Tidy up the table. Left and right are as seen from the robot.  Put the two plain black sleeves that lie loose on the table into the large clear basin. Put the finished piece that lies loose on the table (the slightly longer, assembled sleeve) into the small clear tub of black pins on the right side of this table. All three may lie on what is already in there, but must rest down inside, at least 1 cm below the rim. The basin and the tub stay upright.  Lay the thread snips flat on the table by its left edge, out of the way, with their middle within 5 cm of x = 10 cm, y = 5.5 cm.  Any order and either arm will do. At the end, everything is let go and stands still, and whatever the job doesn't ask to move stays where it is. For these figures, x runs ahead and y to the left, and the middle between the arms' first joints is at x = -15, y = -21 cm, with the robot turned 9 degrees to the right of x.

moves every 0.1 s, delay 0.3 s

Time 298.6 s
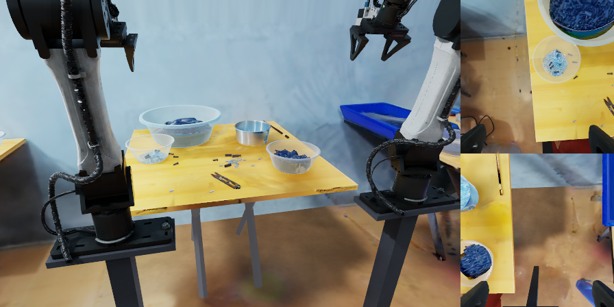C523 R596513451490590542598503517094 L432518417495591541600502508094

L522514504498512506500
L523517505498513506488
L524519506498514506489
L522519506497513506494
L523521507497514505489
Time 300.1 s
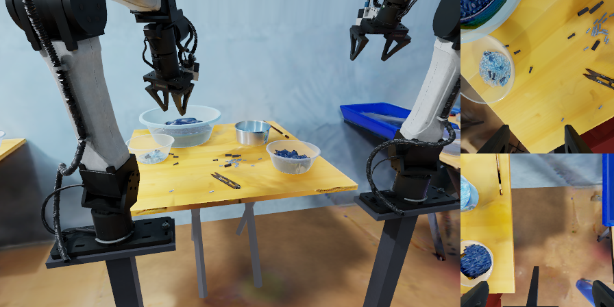C523 R596513451490590542598503517094 L466545422503597523587508452045

L527525505496516500500
L529527504496517500500
L532528503495518499500
L531525502496517498500
L533528502495518498500
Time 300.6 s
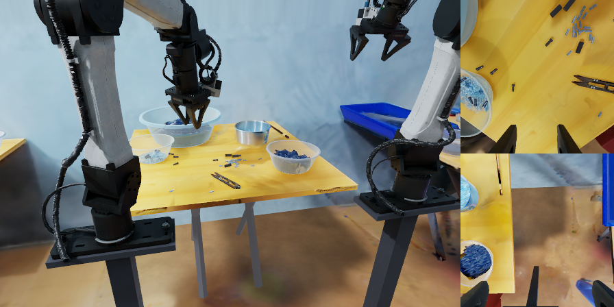C523 R596513451490590542598503517094 L476555424504598518577508436037

L531526502495518497500
L531526502495518497500
L523517501496513497500
L520512502498509496500
L518509502499507496500
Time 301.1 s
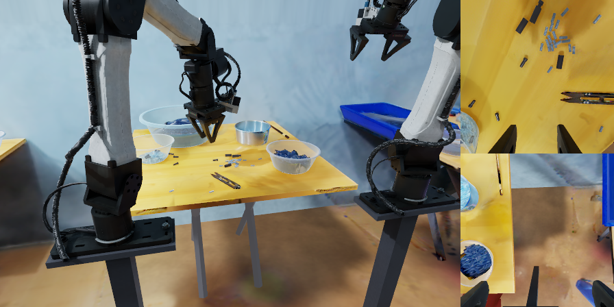C523 R596513451490590542598503517094 L486566425507599510562504422037

L519511502499507497500
L518512500498506498500
L515511499497505498500
L513509499498505498500
L513508499498505497500
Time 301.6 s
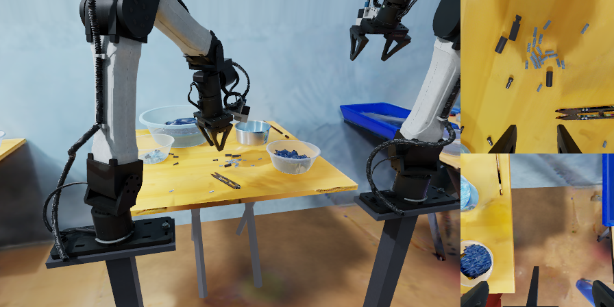C523 R596513451490590542598503517094 L491571426509599510556503417037

L513508499498505497500
L513509498497504498500
L511508497497504498500
L509506497497503498500
L507503497498503498500
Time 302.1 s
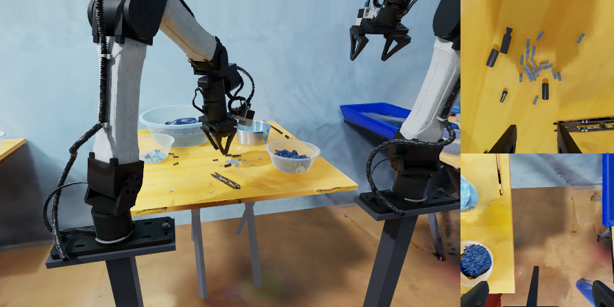C523 R596513451490590542598503517094 L494574427510599509554503416037

L506502497497503498500
L506502496497503499500
L506502496497502499500
L505501496497502499500
L504499498
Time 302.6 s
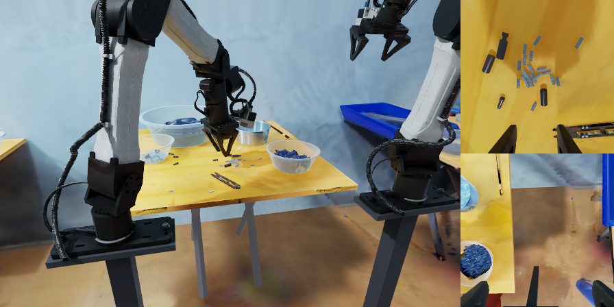C523 R596513451490590542598503517094 L495575427510599509553502415037

L503497500
L501498500
hold
L498500498
L498500498
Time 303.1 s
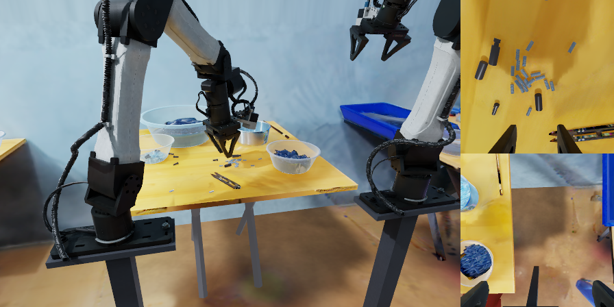C523 R596513451490590542598503517094 L497575427512599508551500414037

hold
hold
hold
hold
hold
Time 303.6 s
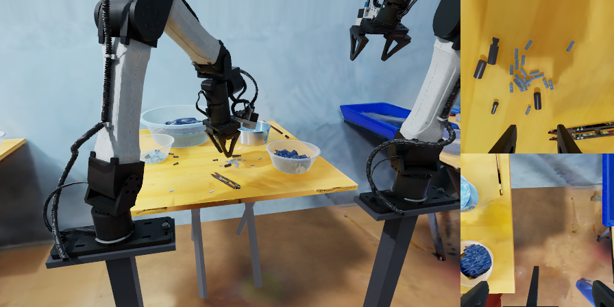C523 R596513451490590542598503517094 L496575427512599506551499414037

L503506503500498502500
L506511505499495503500
L505516505498494504500
L502517504499493504500
L499511504500494504500
L498505505502495503500
L499502506503496502500
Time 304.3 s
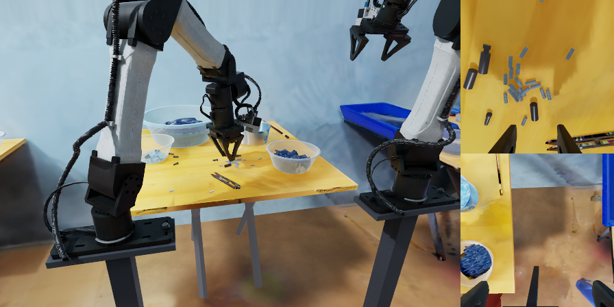C523 R596513451490590542598503517094 L498579427510599502553497415037

L498500506503497502500
L498500506503497502500
L498504506503497502500
L499507506503497501500
L499509505503498501500
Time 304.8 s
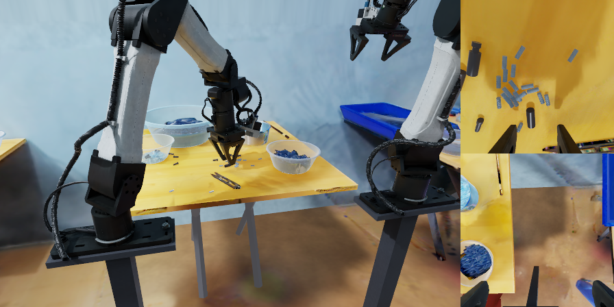C523 R596513451490590542598503517094 L499581426509600501554496416037

L500511504
L499513502
L498515500
L496513499
L495511497
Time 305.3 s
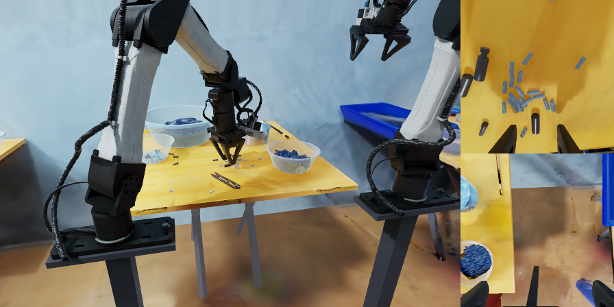C523 R596513451490590542598503517094 L499582428509600504556498417037

L495509496
L494509496
L494509495
L494509495
L495507496
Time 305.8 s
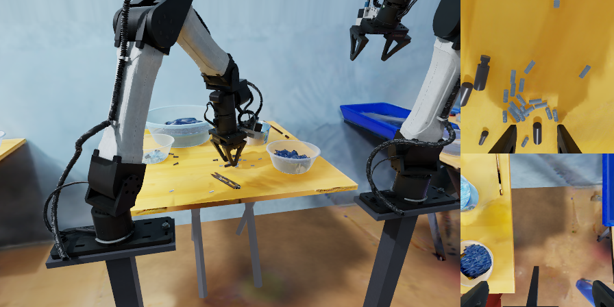C523 R596513451490590542598503517094 L500583429509599505556499417037

L498503499
L498503499
L498502499500500501463
L498502499500500500463
L498500497499500500486
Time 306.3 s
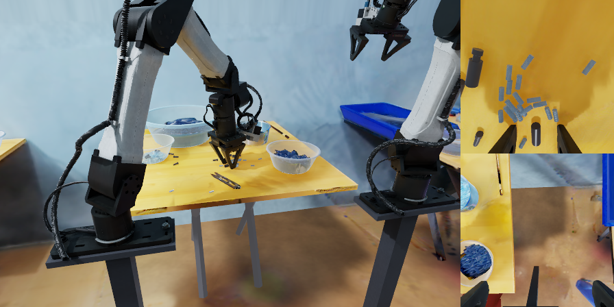C523 R596513451490590542598503517094 L499584428508600504556499417037

L499499497498500500494
L498500496498500500494
L499500497498500500494
L499500497
L499499497
L499500497
L499499497
L499500498
L499500498
L498500498
L499499498
L499500498
L499499498
L499499498
L499500498
L499500498
L499500498
L499499498
L500500498
L500499498
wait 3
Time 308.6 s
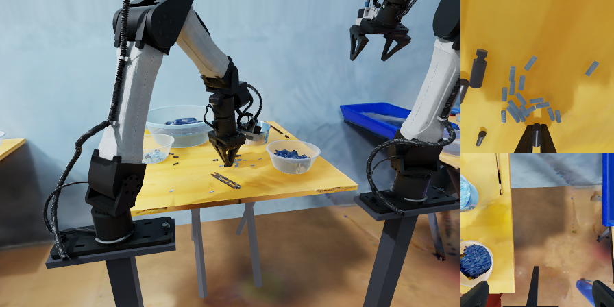C523 R596513451490590542598503517094 L498584428507600505556500417007

hold
L498481501
L496462502501500500494
L489443514505500500494
L483428530512500498494
L472426544516500498494
L463431550516500499494
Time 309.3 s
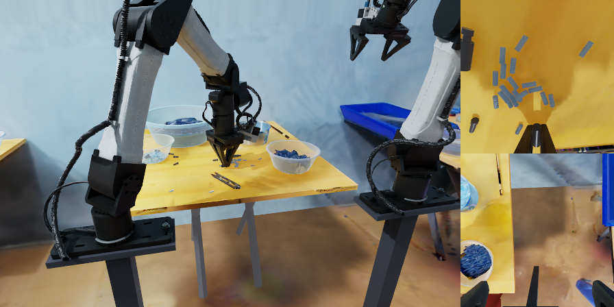C523 R596513451490590542598503517094 L497580426503600499556497417007

L463448548515502501494
L466461544513503502494
L470470540512504502494
L480478533510504502494
L479484536510503502494
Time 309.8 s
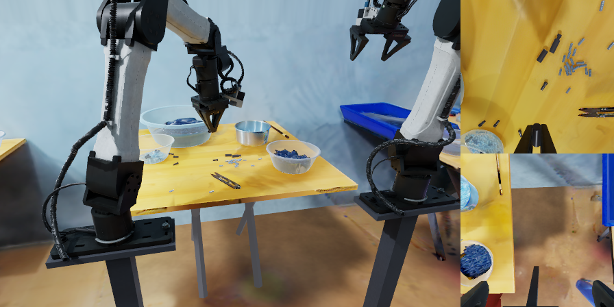C523 R596513451490590542598503517094 L484560441506599511560505420007

L477488539510502503494
L472487546511502503494
L477487540511501502494
L477488541512502502494
L476490542512502503494
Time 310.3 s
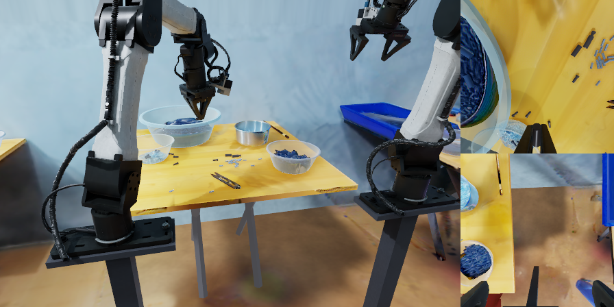C523 R596513451490590542598503517094 L475555452506599516559510420007

L473490549513502503494
L476491543512501503494
L475494543512501503494
L475497544513502503494
L472499550514501503494
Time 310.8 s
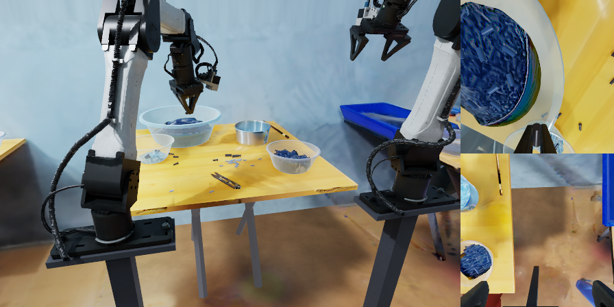C523 R596513451490590542598503517094 L466554463504598521559515421007

L477498544513501502494
L478502546513501502494
L480506547513502502494
L482505546513502502494
L484511540512501501494
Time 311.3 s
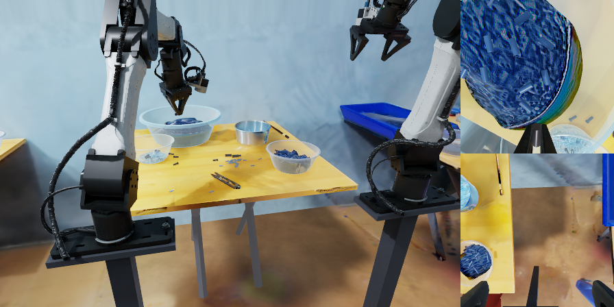C523 R596513451490590542598503517094 L457558471503597523559517421007

L487512536512501501494
L493508532512501501494
L496508528511502501494
L497505523510501500515
L497503520509501500515
